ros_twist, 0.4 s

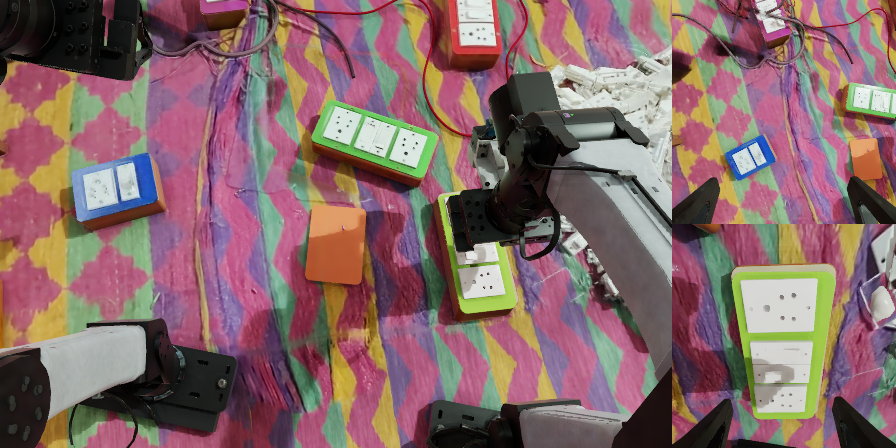R 243 -160 92, -1 0 -100, 30 -95 0, 74. L 278 276 323, 50 1 -87, 0 -100 -1, 95. Camera 12 -6 704, 32 6 -94, 19 -98 0

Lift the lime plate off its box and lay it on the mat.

right_twist: {linear: {x: 0.002, y: 0.004, z: -0.057}, angular: {x: 0.00, y: 0.01, z: 0.00}}
right_gripper: {position: 0.073}
left_twist: {linear: {x: 0.000, y: 0.000, z: 0.000}, angular: {x: 0.00, y: 0.00, z: 0.00}}
left_gripper: {position: 0.095}
